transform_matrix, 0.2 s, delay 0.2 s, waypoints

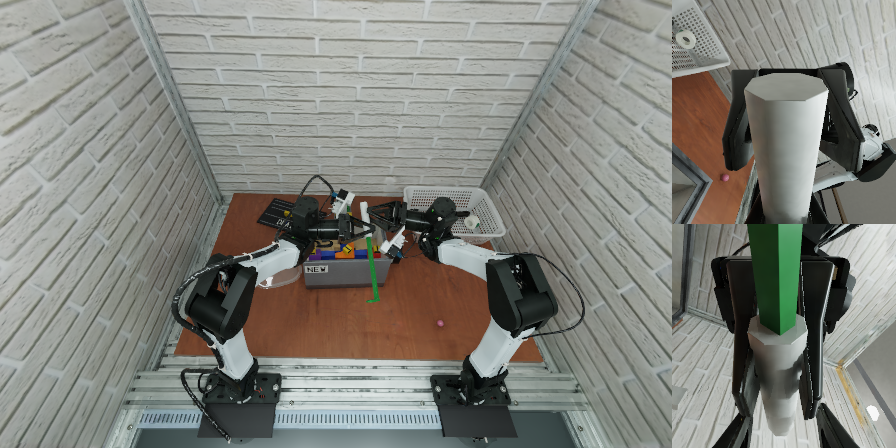R 377 -34 313, 13 99 11, -45 -4 89, 46. L 336 -30 289, 3 -100 -2, -44 -3 90, 20. Camera -140 71 865, 65 -1 -76, 0 -100 2
right matrix: -0.885 -0.447 0.130 0.377 0.163 -0.037 0.986 -0.034 -0.436 0.894 0.106 0.313; gripper: 0.046
left matrix: 0.897 -0.441 0.033 0.336 0.022 -0.030 -0.999 -0.030 0.441 0.897 -0.018 0.289; gripper: 0.020

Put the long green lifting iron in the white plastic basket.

right matrix: -0.881 -0.447 0.155 0.389 0.187 -0.027 0.982 -0.021 -0.435 0.894 0.107 0.318; gripper: 0.044
left matrix: 0.894 -0.447 0.029 0.336 0.016 -0.033 -0.999 -0.029 0.447 0.894 -0.022 0.290; gripper: 0.007
